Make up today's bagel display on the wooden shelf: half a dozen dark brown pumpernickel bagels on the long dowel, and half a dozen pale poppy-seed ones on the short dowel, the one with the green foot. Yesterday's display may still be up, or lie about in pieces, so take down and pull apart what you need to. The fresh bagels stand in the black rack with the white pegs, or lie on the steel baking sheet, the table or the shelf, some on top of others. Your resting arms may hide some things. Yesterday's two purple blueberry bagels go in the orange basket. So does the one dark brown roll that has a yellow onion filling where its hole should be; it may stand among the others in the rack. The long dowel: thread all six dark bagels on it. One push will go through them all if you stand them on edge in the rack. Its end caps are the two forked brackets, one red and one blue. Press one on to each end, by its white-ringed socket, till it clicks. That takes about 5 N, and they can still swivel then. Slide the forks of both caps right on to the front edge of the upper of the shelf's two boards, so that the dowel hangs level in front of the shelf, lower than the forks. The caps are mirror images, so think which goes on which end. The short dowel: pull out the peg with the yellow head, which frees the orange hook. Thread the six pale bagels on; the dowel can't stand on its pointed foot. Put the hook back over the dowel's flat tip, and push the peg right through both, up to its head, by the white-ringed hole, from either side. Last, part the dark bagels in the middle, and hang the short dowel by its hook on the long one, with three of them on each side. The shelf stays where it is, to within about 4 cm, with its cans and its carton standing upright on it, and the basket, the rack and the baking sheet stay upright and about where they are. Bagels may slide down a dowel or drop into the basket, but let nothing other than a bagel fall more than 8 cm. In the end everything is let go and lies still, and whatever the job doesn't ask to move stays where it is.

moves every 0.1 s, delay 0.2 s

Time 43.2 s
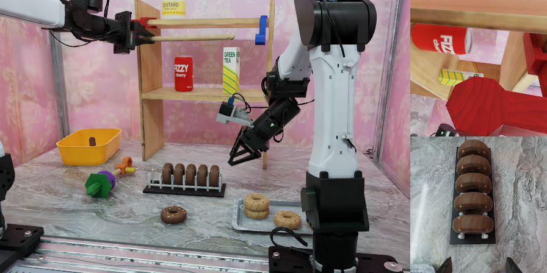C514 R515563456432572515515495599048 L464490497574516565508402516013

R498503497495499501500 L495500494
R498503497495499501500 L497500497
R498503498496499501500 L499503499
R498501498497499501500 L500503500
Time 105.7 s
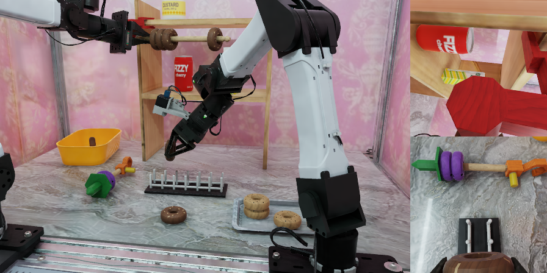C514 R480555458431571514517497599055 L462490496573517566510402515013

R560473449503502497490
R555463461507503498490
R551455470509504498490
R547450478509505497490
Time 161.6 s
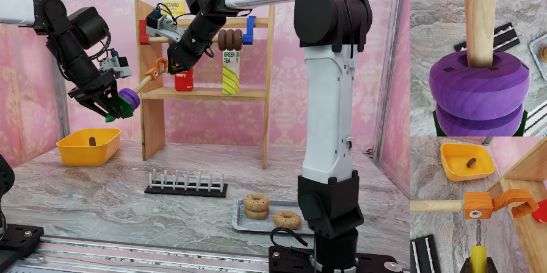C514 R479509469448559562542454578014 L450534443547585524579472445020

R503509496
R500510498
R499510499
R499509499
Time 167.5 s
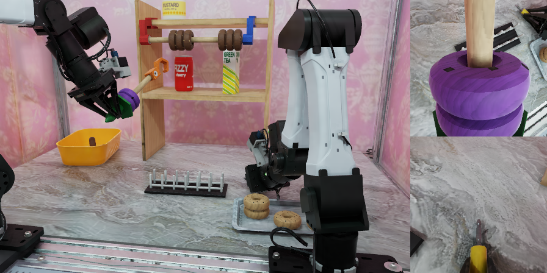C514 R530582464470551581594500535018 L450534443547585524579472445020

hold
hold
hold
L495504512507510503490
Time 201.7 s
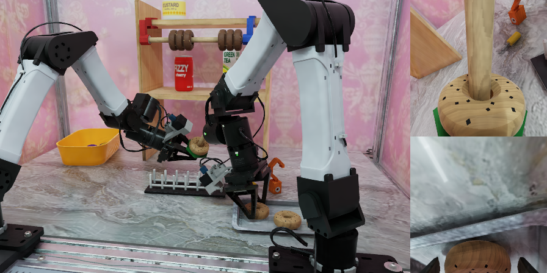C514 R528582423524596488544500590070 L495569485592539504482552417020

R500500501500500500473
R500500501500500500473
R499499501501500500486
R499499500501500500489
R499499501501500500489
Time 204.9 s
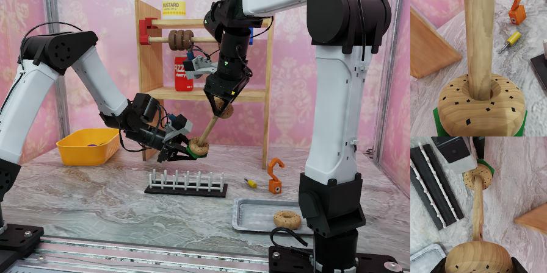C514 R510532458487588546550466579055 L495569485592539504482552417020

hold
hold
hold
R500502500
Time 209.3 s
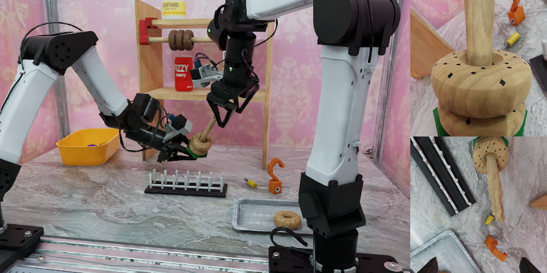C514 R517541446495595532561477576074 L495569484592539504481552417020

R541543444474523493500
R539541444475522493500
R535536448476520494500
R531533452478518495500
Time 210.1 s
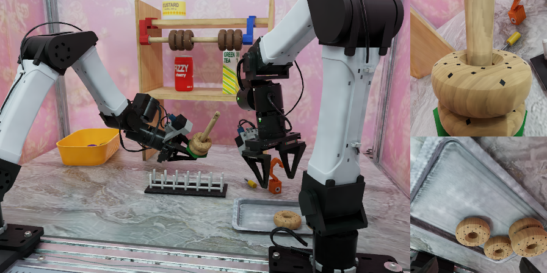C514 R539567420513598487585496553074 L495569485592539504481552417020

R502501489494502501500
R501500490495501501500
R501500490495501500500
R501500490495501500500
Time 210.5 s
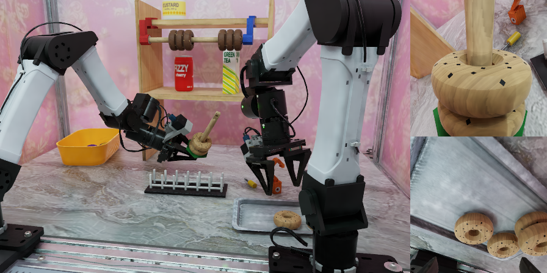C514 R540568418513598484586497551074 L495569485592539504481552417020

R501500490495500500500
R502500491496500500500
R502500494497500500500
R501499496
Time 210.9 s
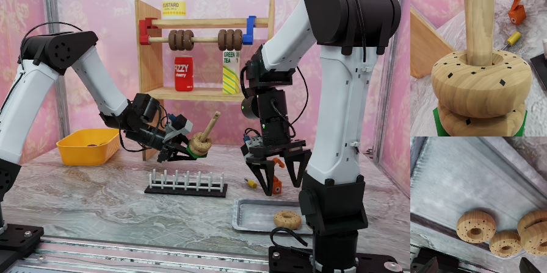C514 R540568417513597481586498550074 L495569485592539504481552417020

hold
hold
hold
hold
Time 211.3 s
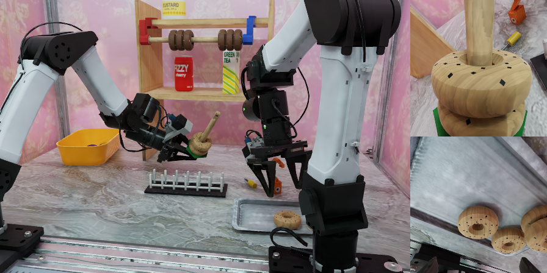C514 R540568416513597479587499550074 L495569485592539504481552417020

hold
R500510502500500500495
R500520503501500500495
R501528501
R501530501501501500500
R502527502
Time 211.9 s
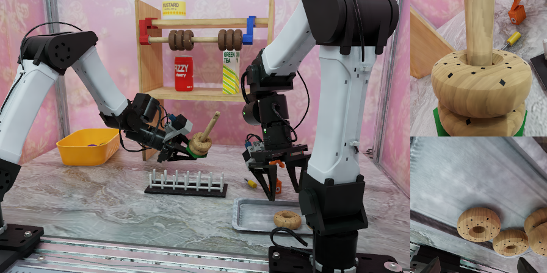C514 R541572414514596476587500550070 L495569485592539504481552417020

R502525502503501501500
R502519502503500501500
R501515503502500501500
R500509506
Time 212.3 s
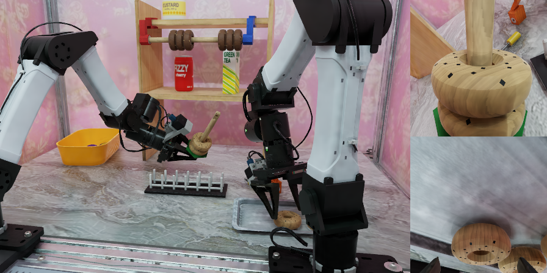C514 R542580411514596475587500549070 L495569485592539504481552417020

R500506506
R499504505
R499503504
R500503503
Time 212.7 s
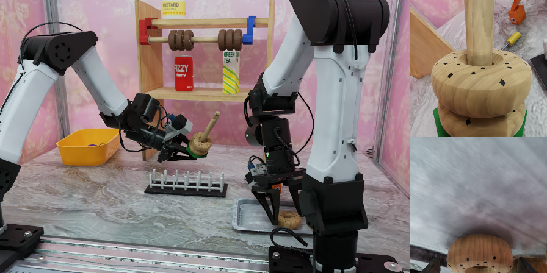C514 R542581412513596476587500549070 L495569485592539504481552417020

R500502502
R500502502
hold
hold
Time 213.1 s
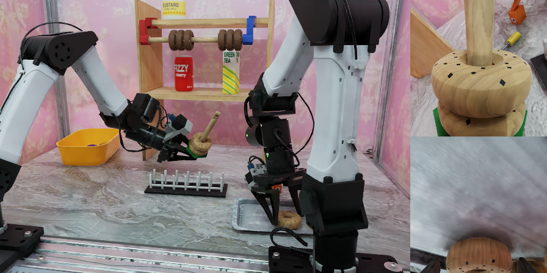C514 R542582412513596477587500549070 L495569485592539504481552417020

hold
hold
hold
R500500500500500500474
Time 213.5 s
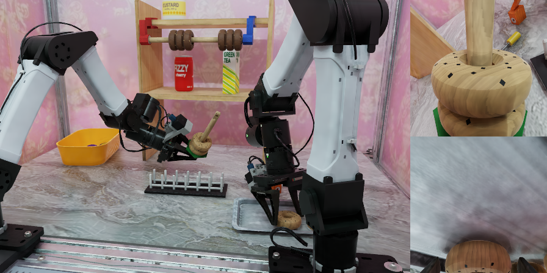C514 R542582413513596477587500549070 L495569485592539504481552417020

R500500499500500500474
R500500499500500500486
R500500500500500500489
R500500500500500500489
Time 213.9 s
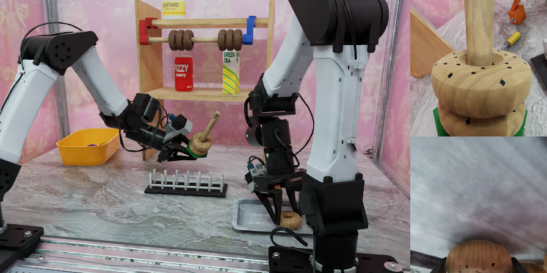C514 R542582413513596477587500549055 L495569485592539504481552417020

R500500500500500500489
R500487497499500499490
R500474495498500499490
R493459505503500502490
R485448519509500505490
R476442533515499509490
R470441538518498511490
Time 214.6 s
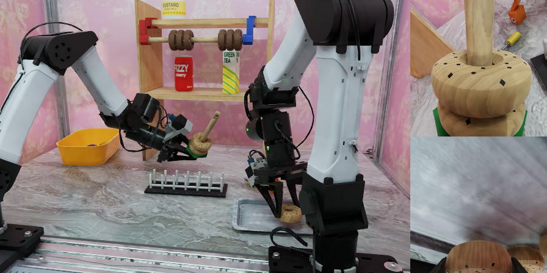C514 R541574415511597480587500549055 L495569485592539504481552417020

R467441540519498512490
R465441542520498512490
R464440543521499513490
R463439545522499513490
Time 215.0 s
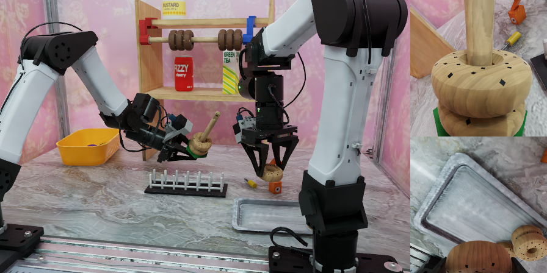C514 R531557429501600500585500553055 L495569485592539504481552417020

R463439545522499514490
R463439547523499514490
R464445546521499514490
R465450547521500513490
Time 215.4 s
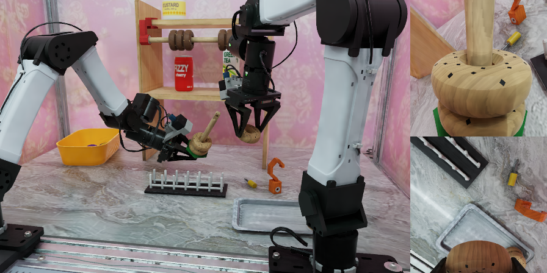C514 R521538442488597521583498555055 L495569485592539504481552417020

R469471541516500510490
R473490536511500507490
R479502527507501505490
R482504523506501504490
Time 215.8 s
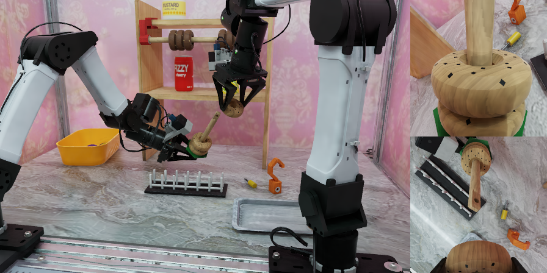C514 R514531452481592533583497556055 L495569485592539504481552417020

R486497517506501505490
R489494513506501504490
R492493510505502504490
R492494509504502503490
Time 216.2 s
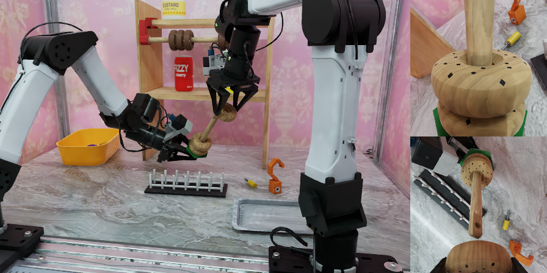C514 R511533456480592534582497556055 L495569485592539504481552417020

R493494508504501503490
R493494508504501503490
R493494507504501503490
R495495505503501502490
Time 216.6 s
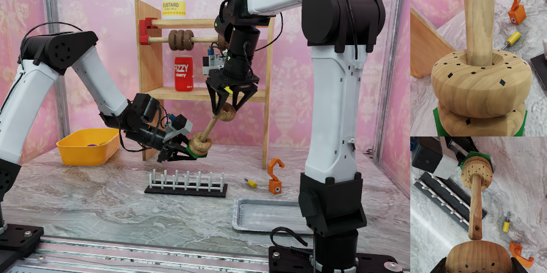C514 R511533457479591535583497556055 L495569485592539504481552417020

R497496504
R499497502
R500498501
R500498501
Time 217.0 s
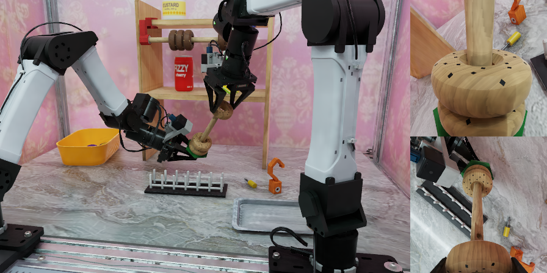C514 R510532458478590537583498555055 L495569485592539504481552417020

R500498501
R500498501
hold
hold
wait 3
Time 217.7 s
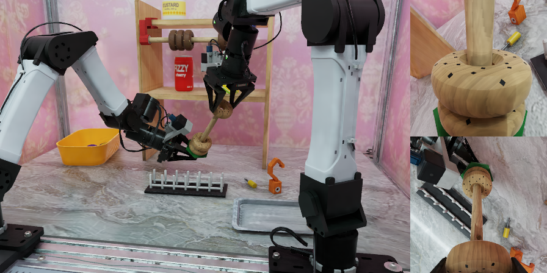C514 R509532458478590538584498555055 L495569485592539504481552417020

hold
R499502500
R497504502
R495507504
R494509506
R494512510
R494513511
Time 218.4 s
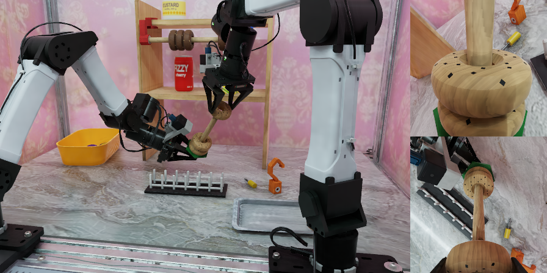C514 R508534459478590537583498556055 L495569485592539504481552417020

R494514510
R495512507
R496511506
R496511506
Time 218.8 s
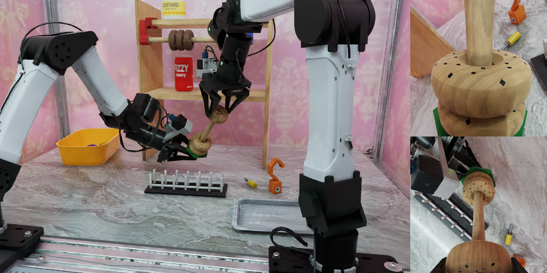C514 R507536462478590537583498555055 L495569485592539504482552417020

R495512507
R495513507
R495513507
R496511505
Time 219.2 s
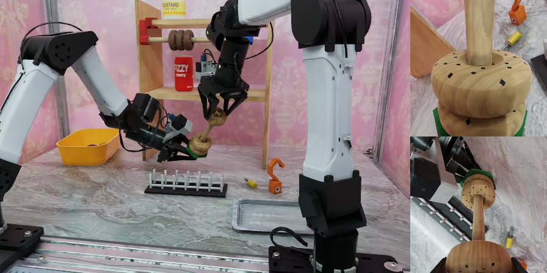C514 R506538463478590537583498555055 L494569485592539504482552416020

R497509504
R498507502
R498506501
R499506501
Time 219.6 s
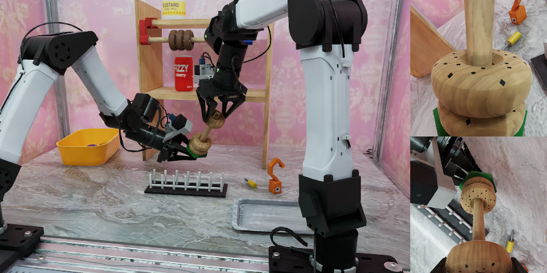C514 R505540464478590537583498555055 L494569485592539504482552416020

R499506501
R499504501
R500502500
hold
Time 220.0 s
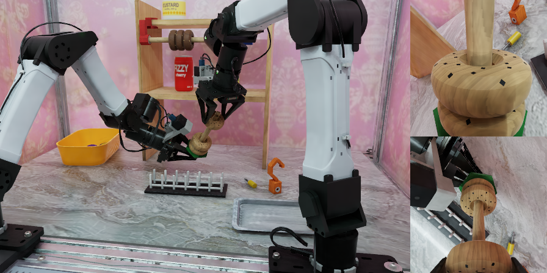C514 R505541465478590538583498555055 L494569485592539504482552417020

hold
hold
hold
hold
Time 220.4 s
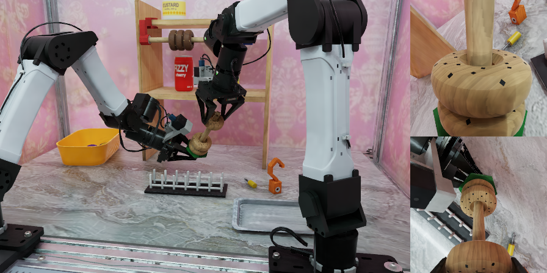C514 R504541465478590538583498555055 L494569485592539504482552417020

R501501499500500500519
R500501499500500500519
R501501499500500500514
hold
hold
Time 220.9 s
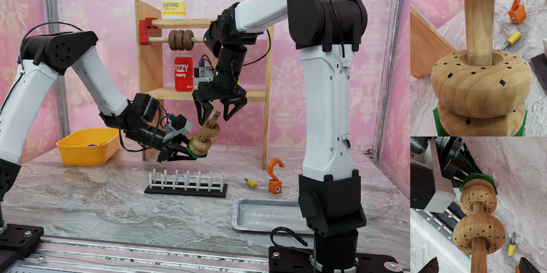C514 R504541465478590538583498555073 L494569485592539504481552417020

hold
R506491490499500500500
R512482481498500499500
R520474474498499497500
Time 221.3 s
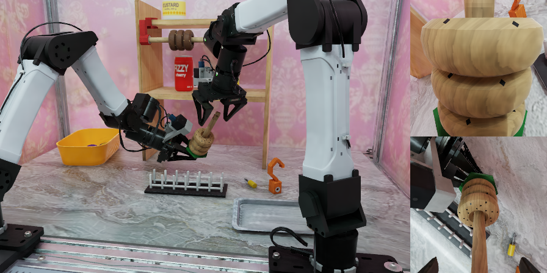C514 R504541465478590538583498555073 L494569485592539504481552417020

R526467470499498496500
R539485473497496490500
R552504479494495485500
R563526478489493480500
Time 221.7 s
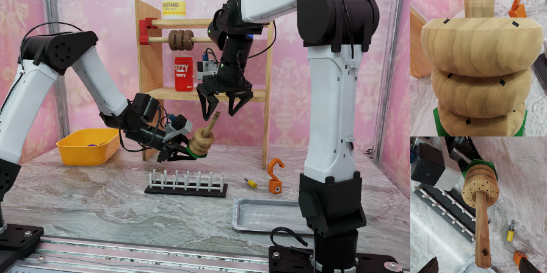C514 R510535457479591536583497556073 L494569485592539504481552417020

R567541473484491476500
R567543466481489477500
R565539463481487478500
R563535457479486480500
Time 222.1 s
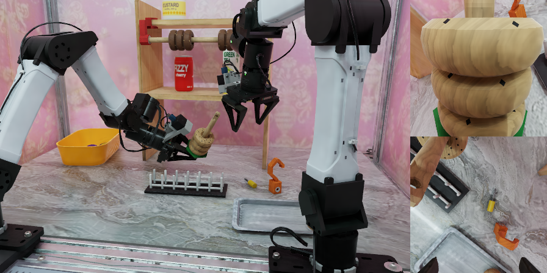C514 R529546451496597523579489560073 L494569485592539504481552417020

R561533452477485482500
R553526450477485486500
R548521450477486489500
R535513457481489493500
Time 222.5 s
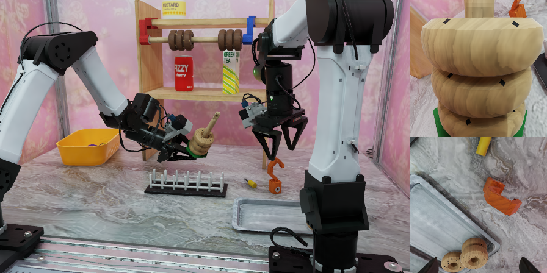C514 R548559439512599502572490569073 L494569485592539504481552417020

R526507464484491495500
R515501475489493497500
R509497483493495498500
R505496487495496499500
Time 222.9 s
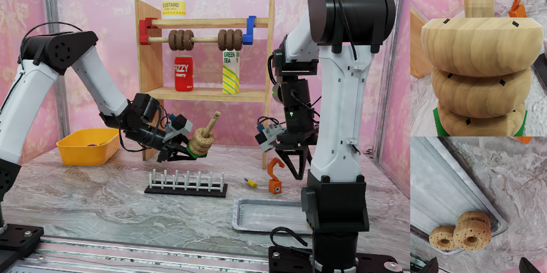C514 R556564430518598489567496575073 L494569485592539504482552417020

R504495488495497499500
R504496488495498499500
R504496488495498499500
R503496490496499499500
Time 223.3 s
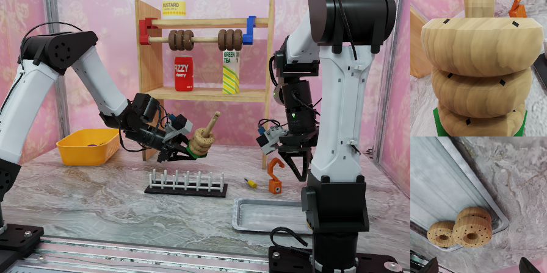C514 R557564429519598488565497576073 L494569485592539504482552417020

R502497492497499500500
R501498495
R501500498
hold
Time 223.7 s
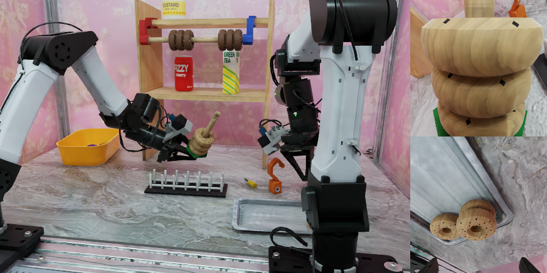C514 R558563426519597485564499577073 L494569485592539504482552417020

hold
hold
R501510502501499499496
R503520503502498499500
R504527502502498499500
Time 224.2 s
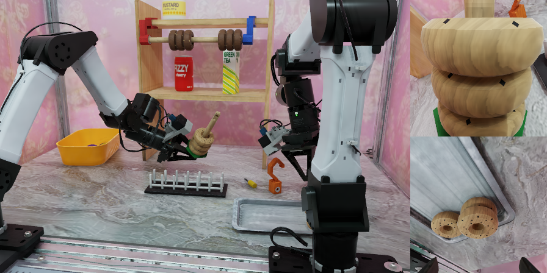C514 R558563426519597485564500577072 L494569485592539504482552417020

R505529504503498499500
R506527505503499499500
R506527504
R505522504501500500500
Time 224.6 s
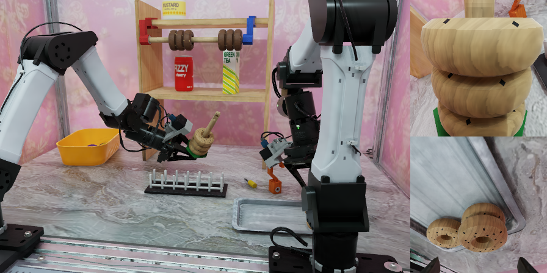C514 R559571423520597484562500578070 L494569485592539504482552417020

R503518503
R502511505
R501508505
R500505505
